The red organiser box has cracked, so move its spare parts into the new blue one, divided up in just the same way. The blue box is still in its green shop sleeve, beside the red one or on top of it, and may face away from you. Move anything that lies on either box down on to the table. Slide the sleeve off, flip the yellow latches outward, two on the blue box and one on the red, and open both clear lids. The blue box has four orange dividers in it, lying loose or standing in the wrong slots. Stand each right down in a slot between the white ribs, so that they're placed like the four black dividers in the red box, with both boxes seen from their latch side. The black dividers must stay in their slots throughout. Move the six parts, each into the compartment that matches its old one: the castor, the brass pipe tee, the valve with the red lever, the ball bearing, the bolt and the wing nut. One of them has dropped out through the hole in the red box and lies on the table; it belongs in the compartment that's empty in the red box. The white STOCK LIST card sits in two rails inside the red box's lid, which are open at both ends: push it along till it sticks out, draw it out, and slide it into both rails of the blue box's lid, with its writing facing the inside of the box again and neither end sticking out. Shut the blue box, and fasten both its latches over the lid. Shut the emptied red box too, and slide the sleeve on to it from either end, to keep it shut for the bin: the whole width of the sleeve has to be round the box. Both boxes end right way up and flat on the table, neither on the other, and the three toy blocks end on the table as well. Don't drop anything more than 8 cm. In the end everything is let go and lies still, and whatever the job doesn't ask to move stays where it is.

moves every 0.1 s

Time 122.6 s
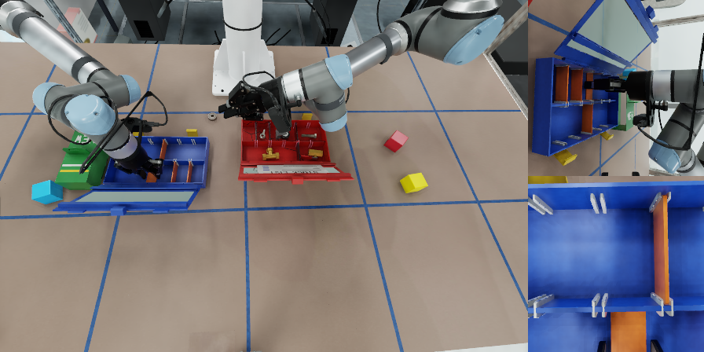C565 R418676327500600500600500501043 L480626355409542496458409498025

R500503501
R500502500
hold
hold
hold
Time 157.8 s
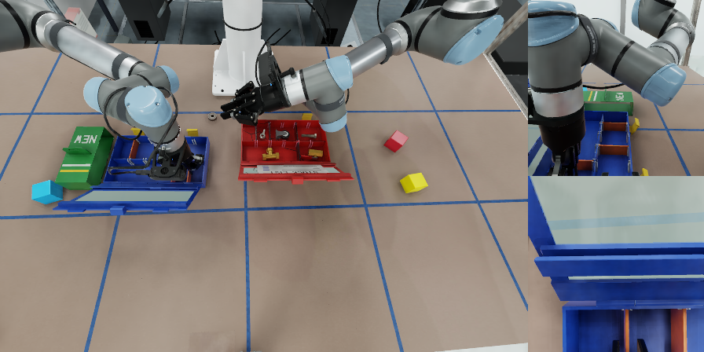C565 R449671329500600500400500499019 L480626355409542496496500600024

R501518500
R501515500
R501510500
R501506500
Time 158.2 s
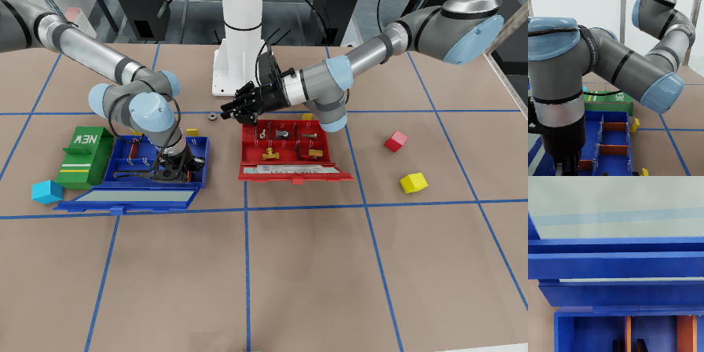C565 R449675329500600500400500499019 L480626355409542496496500600024

R501503500
hold
R501500500500500500481
R501499500500500500481
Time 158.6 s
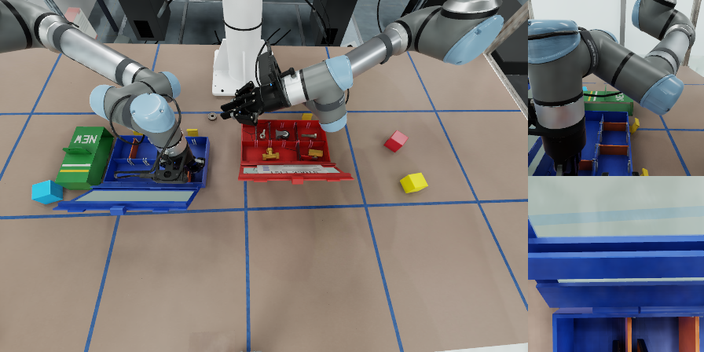C565 R450676329500600500400500499019 L480626355409542496496500600024

R501499500500500500481
hold
R500499500500500500494
hold
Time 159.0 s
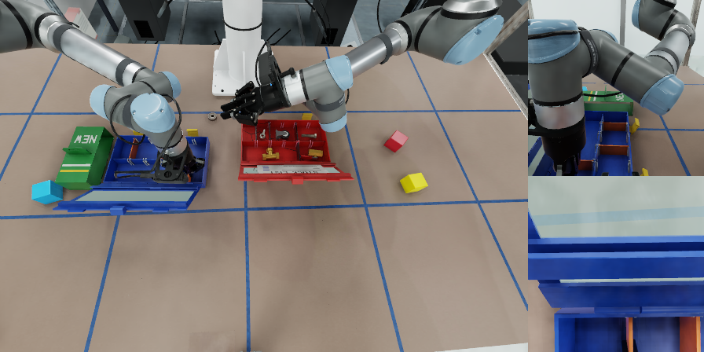C565 R450676329500600500400500499003 L480626355409542496496500600024

R499495500
R500491500
R500485500
R499481499
R499478499
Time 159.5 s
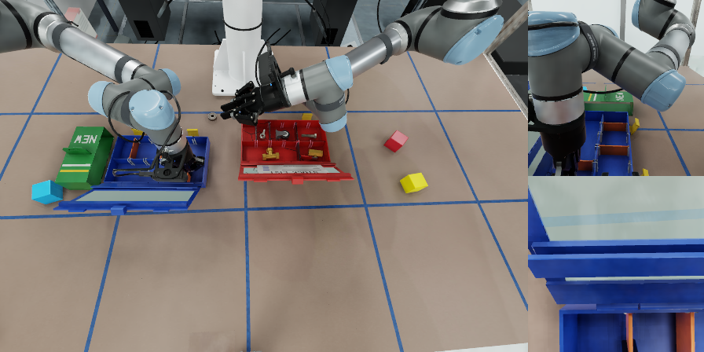C565 R450673329500600500400500499003 L480626355409542496496500600024

R499480499
R498479499
R498478499
R498477499
